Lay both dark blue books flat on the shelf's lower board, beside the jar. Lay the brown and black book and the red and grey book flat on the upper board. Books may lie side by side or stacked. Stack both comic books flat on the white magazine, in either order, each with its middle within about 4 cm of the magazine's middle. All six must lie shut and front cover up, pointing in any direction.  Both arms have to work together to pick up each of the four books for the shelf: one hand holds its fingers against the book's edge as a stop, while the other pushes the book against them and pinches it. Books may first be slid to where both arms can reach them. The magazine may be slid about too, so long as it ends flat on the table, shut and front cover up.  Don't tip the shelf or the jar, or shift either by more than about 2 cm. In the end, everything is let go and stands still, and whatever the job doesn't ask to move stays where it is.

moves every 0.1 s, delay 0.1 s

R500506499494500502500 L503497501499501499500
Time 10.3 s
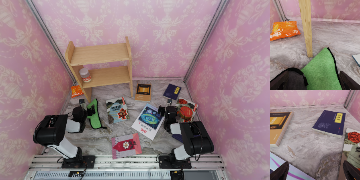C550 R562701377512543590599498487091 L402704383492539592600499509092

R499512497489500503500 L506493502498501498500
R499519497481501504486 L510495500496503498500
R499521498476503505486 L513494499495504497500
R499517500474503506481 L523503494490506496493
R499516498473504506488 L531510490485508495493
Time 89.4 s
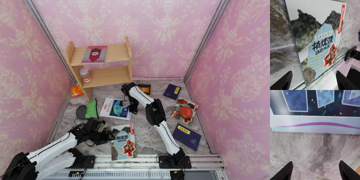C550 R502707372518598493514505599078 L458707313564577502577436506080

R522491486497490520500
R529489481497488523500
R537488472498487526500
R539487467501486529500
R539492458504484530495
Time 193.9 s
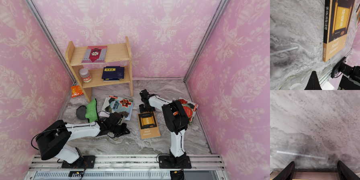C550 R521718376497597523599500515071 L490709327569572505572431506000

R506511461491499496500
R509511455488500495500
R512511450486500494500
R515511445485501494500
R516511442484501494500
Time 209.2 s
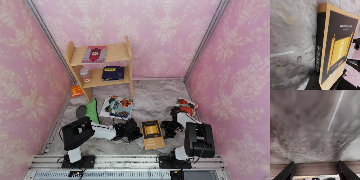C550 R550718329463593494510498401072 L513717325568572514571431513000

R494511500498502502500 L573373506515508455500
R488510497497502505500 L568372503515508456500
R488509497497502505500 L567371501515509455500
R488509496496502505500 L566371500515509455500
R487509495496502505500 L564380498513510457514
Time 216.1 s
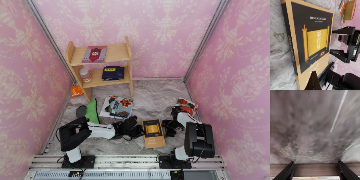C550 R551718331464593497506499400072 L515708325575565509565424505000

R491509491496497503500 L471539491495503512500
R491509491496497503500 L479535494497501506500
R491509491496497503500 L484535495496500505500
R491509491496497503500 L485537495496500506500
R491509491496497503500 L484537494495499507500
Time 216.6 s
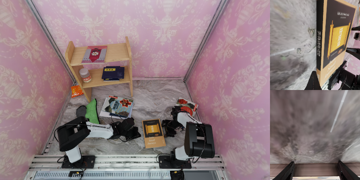C550 R551718331464593497506499400072 L509717323569572506572430505000

R491509491496497503500 L481535492494499508500
R491509491496497503500 L488526494495499507500
R491509491496497503500 L492523495495498508500
R491509491496497503500 L495522495495498508500
R491509491496497503500 L498522495495497507500
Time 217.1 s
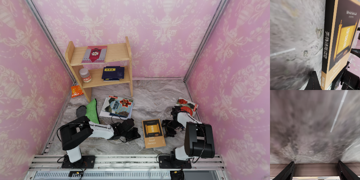C550 R551718331464593497506499400072 L509718323569572506572430505000

R491509491496497503500 L499521495496498507500
R491509491496497503500 L501521495496498506500
R491509491496497503500 L502520495496498506500
R491509491496497503500 L502520495496498506500
R491509491496497503500 L502519495496499506500
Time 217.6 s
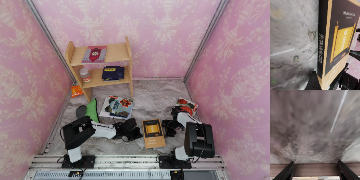C550 R551718331464593497506499400072 L513718323569572506571430506000

R491509491496497503500 L502519496496499505500
R491509491496497503500 L501519496496499505500
R491509491496497503500 L501518496497499505500
R491509491496497503500 L503517496497499503500
R491509491496497503500 L505515496498499502500
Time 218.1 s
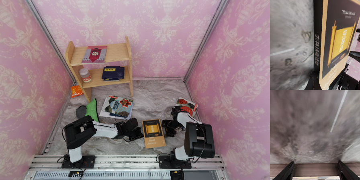C550 R551718331464593497506499400072 L514718323569573505572431506000

R491509491496497503500 L507513497
R491509491496497503500 L509512497499500500500
R491509491496497503500 L510510498
R491509491496497503500 L512508498499500498500
R491509491496497503500 L512508498
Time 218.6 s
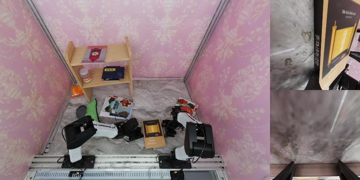C550 R551718331464593497506499400072 L514718323568573505573432506000

R491509491496497503500 L512508498
R491509491496497503500 L512508498
R491509491496497503500 L512508498
R491509491496497503500 L512508498
R491509491496497503500 L512508498
R491509491496497503500 L512508498
R491509491496497503500 L512508498
R491509491496497503500 L512508498
R491509491496497503500 L512508498
R491509491496497503500 L512508498
R491509491496497503500 L512508498
R491509491496497503500 L512508498
R491509491496497503500 L521489498502502490500
R491509491496497503500 L530470498505503483500
R491509491496497503500 L545446501508504474500
R491509491496497503500 L560423504511505466500
R491509491496497503500 L565412504514508462500
R491509491496498503500 L570400503517511458500
R491509491496498503500 L569396501521514457500
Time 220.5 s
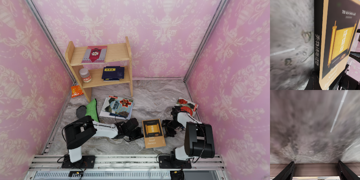C550 R551718331464593497506499400072 L514718323568573506573432506000

R491509491496498503500 L568392500525518455500
R491509491496498503500 L565391502531522455514
R490509491496498503500 L562390504537525455506
R490510491496498504500 L560391503542530456505
R486509490496498506500 L557396502544532457500
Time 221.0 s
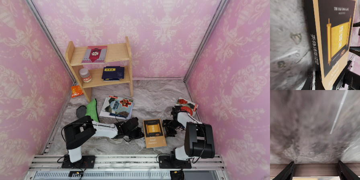C550 R553718331467594497506499400072 L515717324570571506571431486002

R486509490496498506500 L554405501545535459506
R486509490496498506500 L553412500545536460506
R486509490496498506500 L553412502549542458509
R486509490496498506500 L554411503553547457507
R485509490496498507500 L550423506553552458514
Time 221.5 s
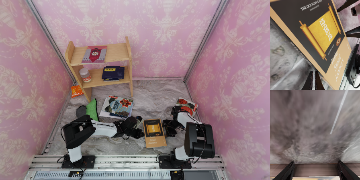C550 R553718331467594497506499400072 L515715325574567500555440442009

R485509490496498507500 L546437508553554460511
R485509490496498507500 L541451512547550464516
R485510490496497506500 L511495510537540481511
R486509490496498506500 L495526508525530494514
R487509490496498506500 L493532504517525498509
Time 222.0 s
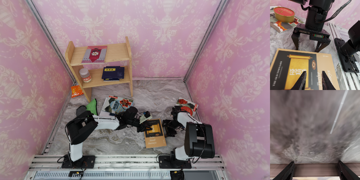C550 R552718331466594497506499400072 L528698332590540484494475403033

R487509490496498506500 L495526500512523498513
R487509490496498506500 L497523499508521498509
R487509490496498506500 L495525499504519499513
R487509490496498506500 L493527498501517501509
R487509490496498505500 L483526491499518502513
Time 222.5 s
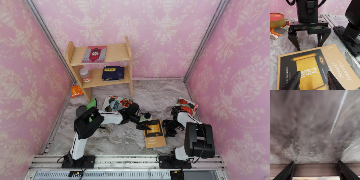C550 R552718331466594497506499400072 L528703335587541471472491404054

R487509490496498505500 L475523484498518503508
R488509490496498505500 L471518480495516504510
R488509490496498505500 L471513479491514504506
R488509490496497505500 L478508480487509505506
R488509490496497505500 L484504481484505506500
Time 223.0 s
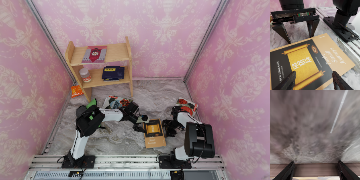C550 R552718331465594497506499400072 L521707332580544458458490410068

R488509490496497505500 L493501486479497510500
R488509490496497505500 L500498490475490513500
R488509490496497505500 L506491494465481518500
R488509490496497505500 L509484497458475521500
R488509490496497505500 L510484497455472523500
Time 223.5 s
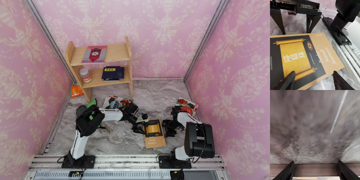C550 R552718331465594497506499400072 L520707330578545456475458413069

R489509490496497505500 L508486498455470522500
R489509490496497505500 L511486503456467518500
R489509490496497504500 L513486508458464515500
R489509490496498504500 L514485512458459510495
R489509490496498504500 L515481516458455506495
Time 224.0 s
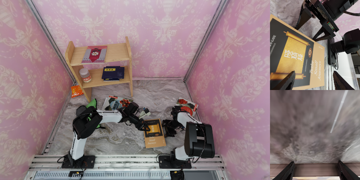C550 R552718331465594497506499400072 L525702331584544468519421442068

R489509490496497504500 L511482516460455501490
R489509490496497504500 L509483516464456498493
R489509490496497504500 L503488512473462495488
R489509490496497504500 L500493508480468494491
R489509490496497504500 L496504504487476495483
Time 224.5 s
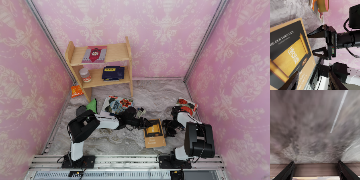C550 R552718331465594497506499400072 L526699334592539495539408490051

R489509490496497504500 L493514502492482496487
R489509490496497504500 L489522499494486498460
R489509490496497504500 L487528495495489499461
R489509490496497504500 L490527494495493501480
R489509490496497504500 L493526494495497503500
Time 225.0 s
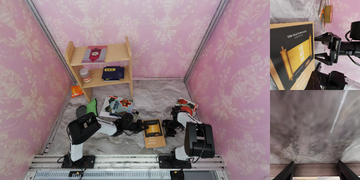C550 R552718331465594497506499400072 L523705333592538508538407503000

R489509490496497504500 L495519496496499503500
R489509490496497504500 L496516496497499502500
R489509490496497504500 L496515496497499502500
R489509490496497504500 L496515496497499502500
R489509490496497504500 L496516496497500503500
R489509490496497504500 L496516495497500503500
R489509490496497504500 L496516495497500503500
R489509490496497504500 L496516496497500503500
R489509490496497504500 L496516496497500503500
R489509490496497504500 L496516496497500503500
R489509490496497504500 L496516496497500503500
R489509490496497504500 L496516496497499503500
R489509490496497504500 L496515496497499502500
R489509490496497504500 L496514496497499502500
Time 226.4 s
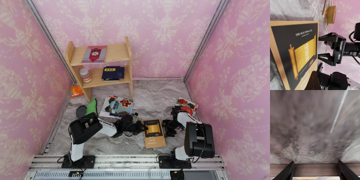C550 R552718331465594497506499400072 L523706333592539508538408504000

R489509490496497504500 L496514496497500502500
R489509490496497504500 L497513496498500502500
R489509490496497504500 L497512496
R489509490496497504500 L497512496
R489509490496497504500 L497512496
R489509490496497504500 L497512496
R489509490496497504500 L497512496
R489509490496497504500 L497512496
R489509490496497504500 L497510497
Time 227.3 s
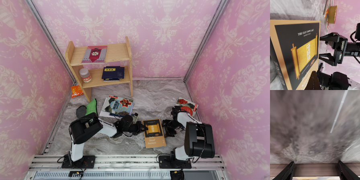C550 R552718331465594497506499400072 L522708332591540508539408505000

R489509490496497504500 L499506498
R489509490496497504500
R489509490496497504500
R489509490496497504500
R496498488496493503500 L501495502500500499500
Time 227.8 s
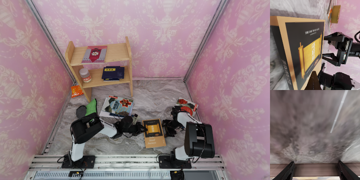C550 R552718331465594497506499400072 L522710332591541508540409506000

R504486486496489501500 L502491504501501498500
R511471487498484503500 L502491504
R517457493502481505500 L502491504
R513455502512471507500 L503491503
R504460504519461509500 L503491502
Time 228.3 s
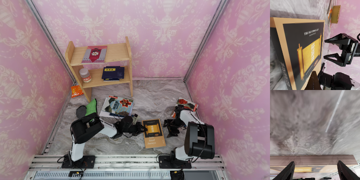C550 R557710330463593493519500402072 L522710332591541508540409506000

R496469501523449510505 L503491502
R494473502525443511505 L503491502
R495478504528440511500 L503491503
R495483505529440511500 L503491503
R495487505530441511500 L503491502
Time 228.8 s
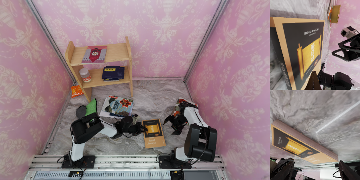C550 R556702330458591493572527436076 L522709332591540508540409506000

R495488505530442511500 L503492502
R496488507529446511500 L502492502
R496488508529449511500 L502492502
R496490508526455510500 L502492502
R496491507524460509500 L502492502
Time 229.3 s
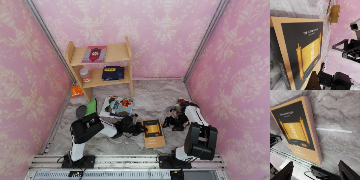C550 R555701331454589491589546500076 L522709332591540508540409505000

R495492506522464509500 L501495501501501501500
R495493506521467509500 L500499499502501503500
R495496505521468509500 L493505496501500510500
R495499504521467509500 L486510494500500517500
R494500504525462510500 L474510488499499525500
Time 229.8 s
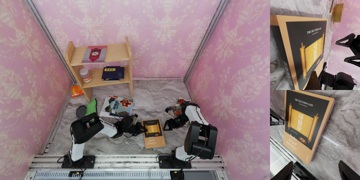C550 R555701331452587492577546544076 L520712331588547506547412506000

R494501505528458511500 L466510481499500532500
R493502506533452511500 L463511476499501531500
R494502507537447512500 L462514475499501529500
R493503507537447512500 L468515487500500518500
R494504506537448512500 L477511499501498508500
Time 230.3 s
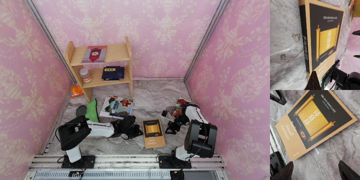C550 R555703331449585492535529589076 L511712324572569504569428505000

R494505507532457511500 L484507503501498503500
R495505507526466509500 L488505502
R495509506518479507500 L493500504
R495513504511488506500 L495498504
R495509501506494506500 L494498504
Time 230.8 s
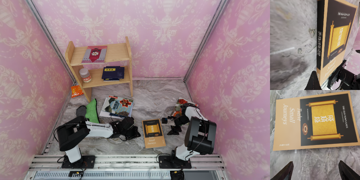C550 R554708331446584493496505600076 L509715323570571504571430505000

R495503501503497505500 L494499504
R496495504503498504500 L496499502501498501500
R496492504502499503500 L498500500500499501500
R496492504502499503500 L498500500
R496492504502499503500 L498499500
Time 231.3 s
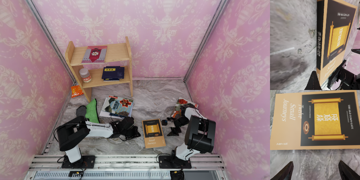C550 R554709331446584493493504600076 L509715323570571504571430505000

R497492504502500503500 L498500501
R497492504502500503500 L498500501
R497492504502500503500 L498500501
R496492504502499503500 L497500501
R496492504502499503500 L498500501
R496492503501500503500 L498500501
R496493503501500503500 L498500501
R496493503501500503500 L498500501
R496493503501500503500 L498500501
R496493503501500503500 L498500501
R496493503501500503500 L498499500
R497494502
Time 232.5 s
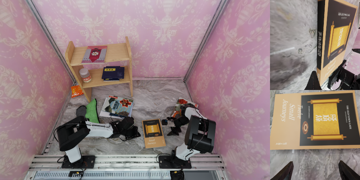C550 R554708332445583494493503600076 L508715323570572504571430506000

R497496500
R498498499 L499498501
L500498501
L500498500
L500498500
R500506500501499500500 L500502499500499500500
R500512501502498500500 L499507498500498501500
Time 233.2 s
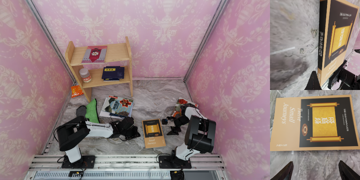C550 R554708332443582494493503600076 L508715323569572504572431506000

R500519501502498500500 L499511497
R499526500 L499515497
R499527499 L496523494499499503500
R499525499500498499500 L492532493498499505500
R499521499 L488534491497499507500
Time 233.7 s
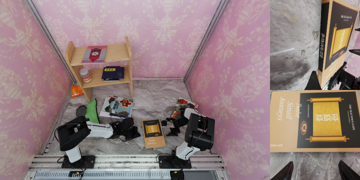C550 R553714331443582493492502600076 L508718323569572506572431508000

R499518498 L485532491496499508500
R499515496499499500500 L489526493497499508500
R499513496 L492523495497500508500
R499509496 L495522495497500508500
R499506496 L499522494497500507500
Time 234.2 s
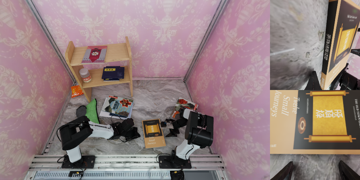C550 R553717331443582493491502600076 L509718324569572507571431508000

R499505496 L502521494497500507500
R499505496 L504521493497500506500
R498505496 L506521494497500506500
R498505496 L508520494497501506500
R499504497 L508520495497501506500
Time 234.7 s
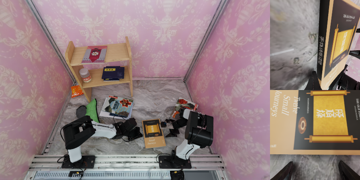C550 R553717331443582493491503600076 L514718324570572507571430508000

R499504497 L508520494497501506500
R499505497 L506519494497501505500
R498506497 L505519494497501505500
R499507497 L503517494498501504500
R499508497 L505516494498501503500
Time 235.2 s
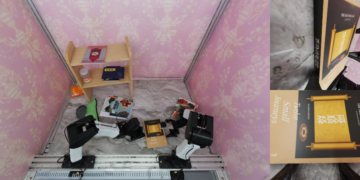C550 R553717331443582493491502600076 L517718324569572506572431508000

R498510497 L507514495499501501500
R497511496498500501500 L508512495
R495512494 L510510496500502499500
R494512492497499502500 L512508496
R494512492497500502500 L512508496
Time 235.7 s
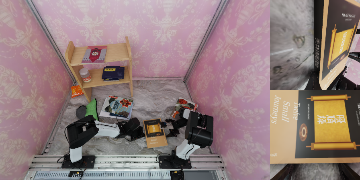C550 R553717331443582493491502600076 L517718324568573506572431508000

R494512493497499502500 L512508496
R494512493496500502500 L512508496
R494512492496500501500 L512508496
R494512492496500501500 L512508496
R494512492496499501500 L512508496
R494512492496500501500 L512508496
R494512493496500501500 L512508496
R495512493496500501500 L512508496
R494512492496500501500 L512508496
R494512493496500501500 L512508496
R494512493496500501500 L512508496
R494512493496499501500 L512508496
R494512492496500501500 L523486498504501490500
R494512492496500501500 L534464499507501481500
R494512493496500501500 L550438502510503472500
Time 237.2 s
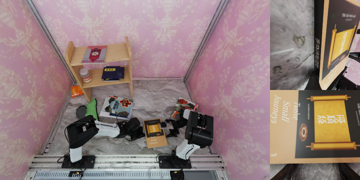C550 R553717331443582493491502600076 L517718324568573507573432509000

R494512492496500501500 L565413505514506462500
R494512492496500501500 L568402503518511457500
R494512492496500501500 L571391500523515452500
R494512492496500501500 L571378502537524448514
R494512492496500501500 L571365503551532444506
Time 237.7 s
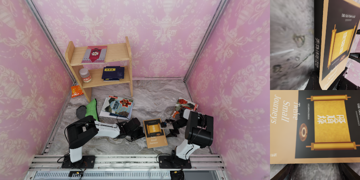C550 R553717331443582493490501600076 L517718324568573508573432506001

R494512492496500502500 L566374503566543446505
R489512491496500504500 L559386502581554450500
R489512490496500504500 L555390505588560451507
R489512490496499504500 L553392508595566452507
R489512490496499504500 L548406511591571455516
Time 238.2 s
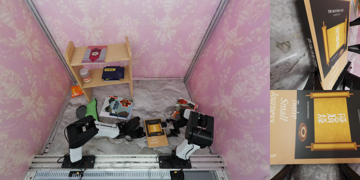C550 R555717332444583494491501600076 L518717325571570508570430483005

R488512490496499504500 L543421513587575458514
R488512490496499504500 L542433518577572459526
R487512489496499504500 L541448521564564463520
R487512489495499504500 L543456523551552467523
R487512489495499504500 L544459523542540471513
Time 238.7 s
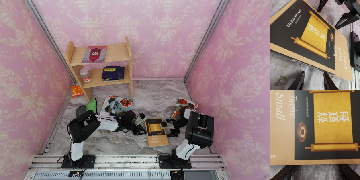C550 R555717332445583495493501600076 L519714333581557487522449417042

R487512488496497504500 L538463516535531473511
R486512486496496504500 L538464515532527474506
R485512485495495505500 L535467511529524474507
R484512485495495505500 L533469509527523474505
R484512485496494505500 L529471504524522474500
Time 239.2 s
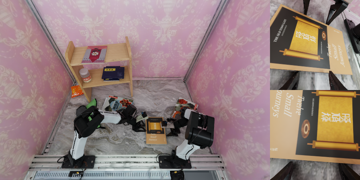C550 R556717333445584497496501600076 L518714336580554475499460409056

R484512485496494505500 L526472499520521475500
R484512484496494505500 L522468488514524472509
R484512484495494505500 L518464477507528471509
R484512484495494505500 L515465478502525473511
R484512485496494505500 L513466480498522477507
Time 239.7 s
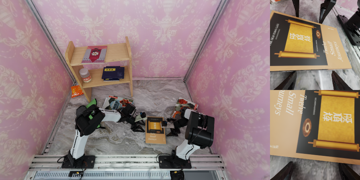C550 R556717333445584497496501600076 L517714335581548466482464408067

R484512484496494505500 L515464481497517481507
R484512484495494505500 L518463484497512486500
R484512484495494505500 L519466486495506492500
R484512485496494505500 L520467488491501497500
R484512485496494505500 L522465489487496502500
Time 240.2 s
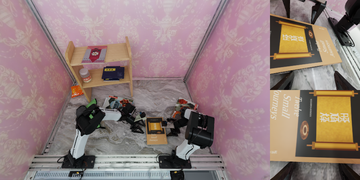C550 R556717333445584497496501600076 L517712332579544458481453414073

R484512485496494505500 L524462492485491506500
R485512485495494505500 L526461496483486506500
R485512485495494505500 L526463497481484505500
R487512485496495504500 L527465503476476504500
R492512487496496501500 L524472511469469506500
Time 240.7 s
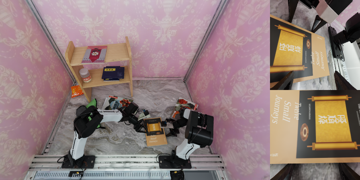C550 R553717332442581495493502600076 L523703330581545462503433426073

R492513486496496500500 L520476518462460505494
R494512487496497500500 L518479519458455503494
R497512489496497499500 L514481517459454500488
R499512489496497498500 L512481516462455496491
R499512490496497498500 L507484513471462493486
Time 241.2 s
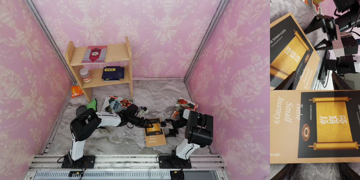C550 R552717332440580494493502600076 L528700334590542487538411475060

R499512490496497498500 L503487510480468492490
R499512489496497498500 L499499506489476493481
R499512490496497498500 L496509502494482495486
R499512490496497498500 L493516498497487496460
R499512489496497498500 L490521495498490497462
